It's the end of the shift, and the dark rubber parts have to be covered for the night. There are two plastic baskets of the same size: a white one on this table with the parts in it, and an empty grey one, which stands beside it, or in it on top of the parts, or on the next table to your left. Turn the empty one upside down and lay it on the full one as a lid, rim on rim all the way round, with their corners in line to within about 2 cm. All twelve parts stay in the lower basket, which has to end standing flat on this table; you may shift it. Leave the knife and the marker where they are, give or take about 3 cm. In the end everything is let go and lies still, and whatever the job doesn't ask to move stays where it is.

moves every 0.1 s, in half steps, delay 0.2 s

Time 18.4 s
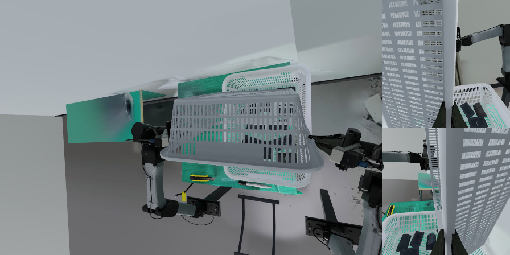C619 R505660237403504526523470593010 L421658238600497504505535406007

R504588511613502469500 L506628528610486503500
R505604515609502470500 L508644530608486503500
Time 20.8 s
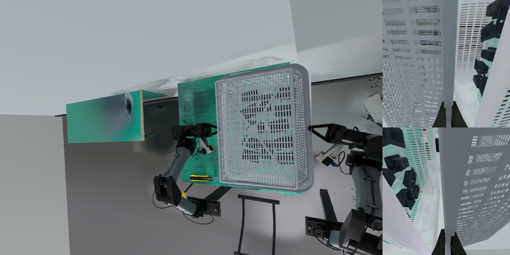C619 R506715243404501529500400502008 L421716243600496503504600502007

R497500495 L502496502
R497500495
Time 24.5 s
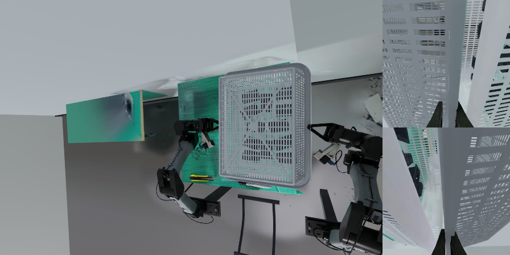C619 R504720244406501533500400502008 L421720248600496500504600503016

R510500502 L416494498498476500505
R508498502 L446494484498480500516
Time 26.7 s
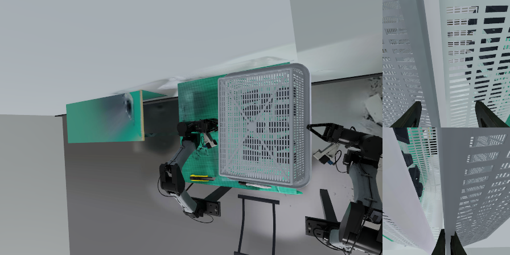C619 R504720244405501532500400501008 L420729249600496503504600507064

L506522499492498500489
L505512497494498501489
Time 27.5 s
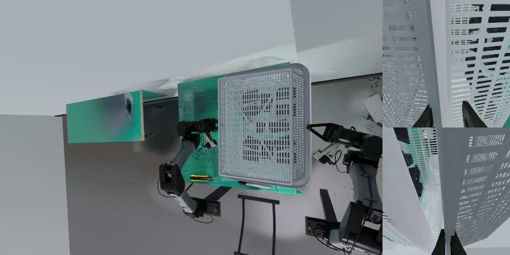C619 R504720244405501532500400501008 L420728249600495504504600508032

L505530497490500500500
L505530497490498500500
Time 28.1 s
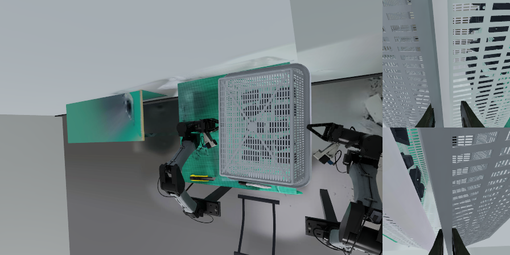C619 R504721244405502532501400507019 L420728249600495504504600507032

R549486500511512496500 L505530497492500500500
R573484501513516497500 L503530497492498500500
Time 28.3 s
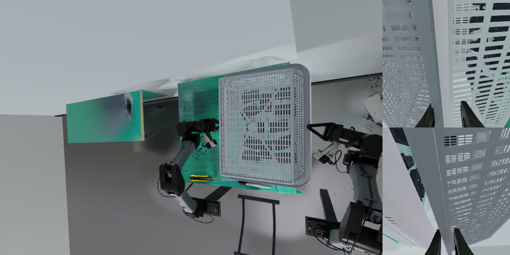C619 R505721244405502533501400508018 L420728249600495504504600507032

R580484499511518496500 L503528497492500500500
R570492497507516497500 L503528497492500500500
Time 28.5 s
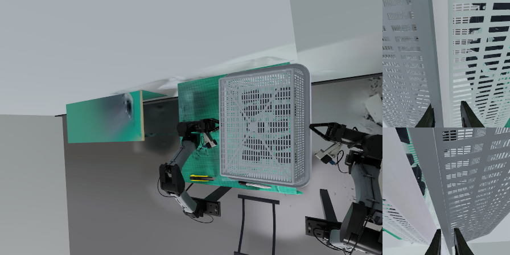C619 R510720245407501537501400505018 L420728249600495504504600507032

R536498483504504499524 L501524496494500501520
R516504473504492499524 L503518497494500501520
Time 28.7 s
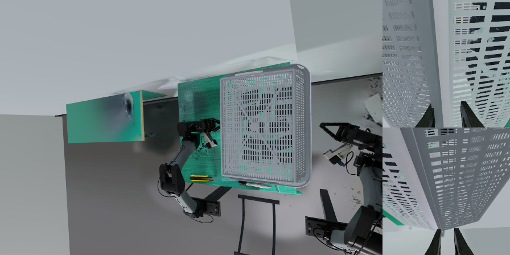C619 R517718246410501543501400504018 L420729249600495504504600506032

R510510472498492500532 L501502494498500500529
R516518475494498501521 L501484496502500500520
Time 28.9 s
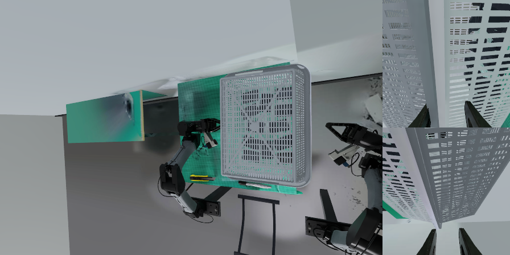C619 R520716245410500543500400500041 L421731249600496505504600502051

R519518479496502499528 L493474494500498500528
R516514481500502498519 L485462495504498501519
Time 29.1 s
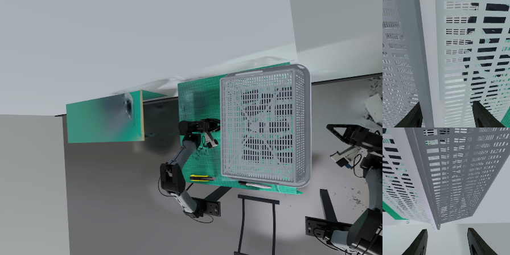C619 R521717244409501542500400502062 L421731249600496505504600501071

R510508484507502497521 L460452494508492500510
R505508485507500497512 L438438495514486501500
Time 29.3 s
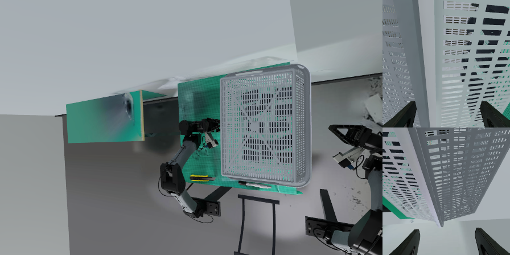C619 R523717244410501543501400505080 L421733249600496506504600496089

R501512484502500498506 L416428490516482499500
R499516485 L402426487518478502500
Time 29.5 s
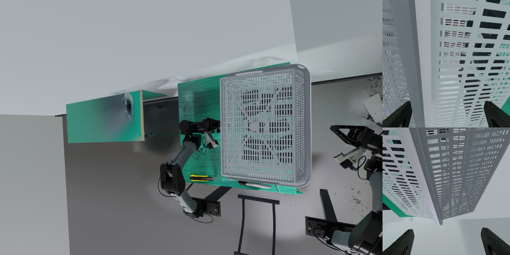C619 R524717243410501544500400501091 L419733248600496508504600495090

R499516487 L414436484512482501500
R499514487 L428442481514486501500
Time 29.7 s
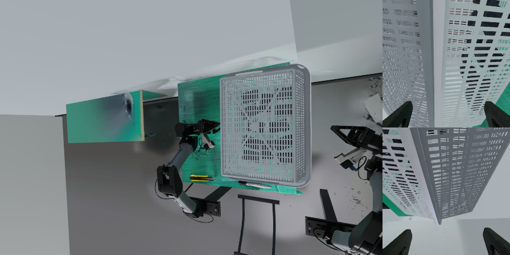C619 R524717243410501544500400502091 L412730248599496515504600497090

R499512487 L456450486516492501500
R498508489 L474456488510496502500
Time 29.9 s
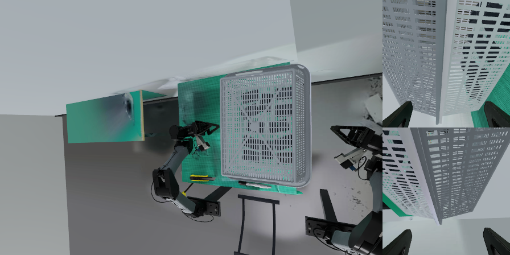C619 R524717243410501544501400503091 L406728247598496519504600498090

R499504494 L484456490510500502500
L486454491516500503500
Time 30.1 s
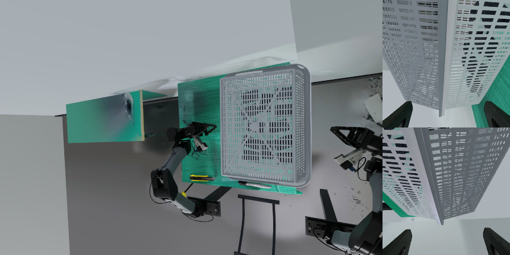C619 R524718242410501544501400503091 L404729247598496521505600497090

L486454491518500502500
L485454493518500502500
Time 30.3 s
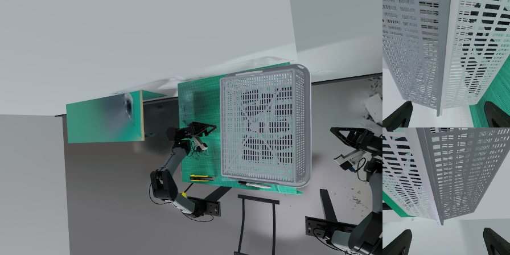C619 R524718242410501544500400502091 L404729246598497521504600496090

L487464493510500500500
L493480492
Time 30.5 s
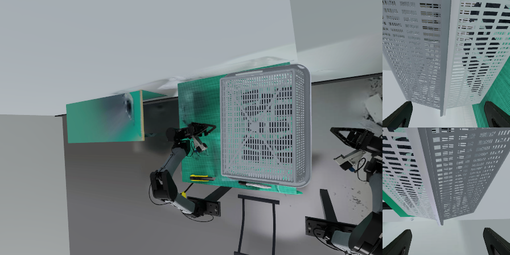C619 R524719242410501544500400502091 L403725246598496521504600502090

L497494493
L501500496
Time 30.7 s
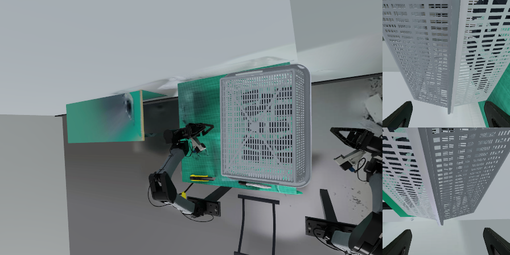C619 R523719242410501544500400502091 L402723246598496522504600504090

hold
hold
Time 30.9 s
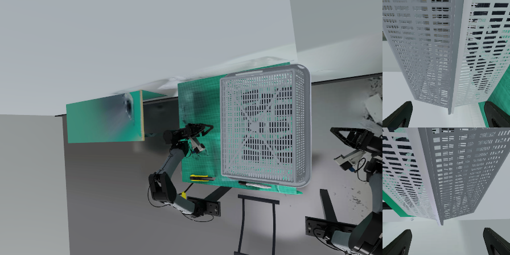C619 R524719242410501544500400502091 L403723246598496521504600502090

hold
hold
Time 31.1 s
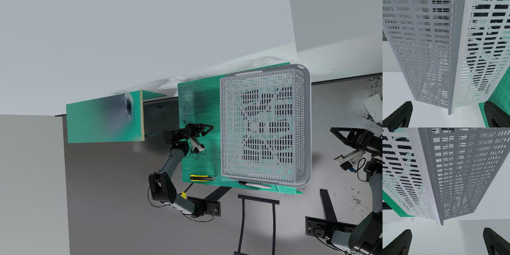C619 R524719242410501544500400502091 L403723246598495521504600503090

hold
hold
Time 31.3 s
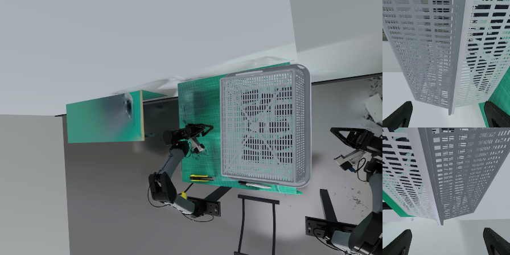C619 R524719242410501544500400502091 L403723246598495521504600503090

hold
hold
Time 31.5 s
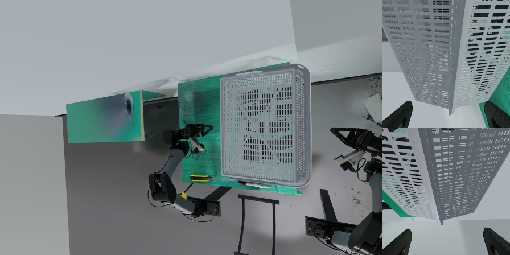C619 R524719242410501544500400502091 L403723246598495521504600503090

hold
hold
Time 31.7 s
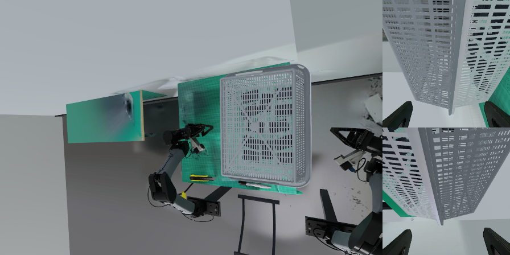C619 R523719242410501544500400502091 L403722246598495521504600503090

hold
hold
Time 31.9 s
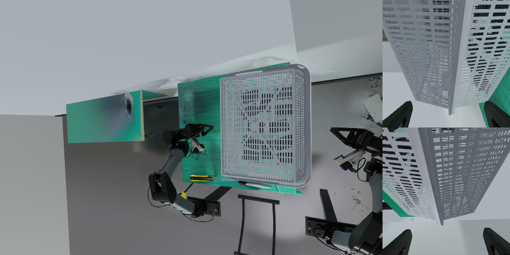C619 R524719242410501544500400502091 L403722246598495521504600503090

hold
hold
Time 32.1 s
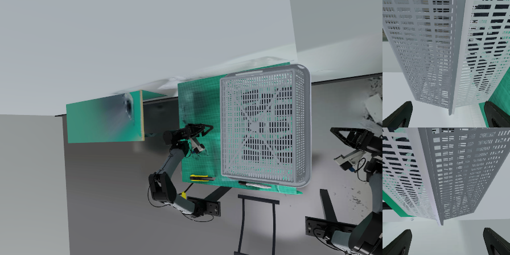C619 R524719242410501544500400502091 L403722246598495521504600503090

hold
hold
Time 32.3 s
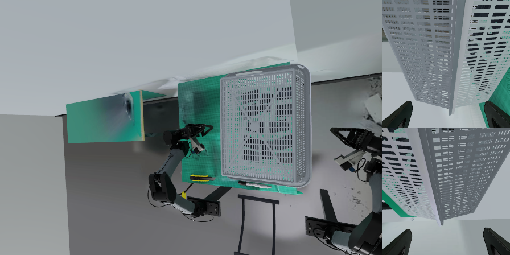C619 R523719242410501544500400502091 L403722246598495521504600503090

done
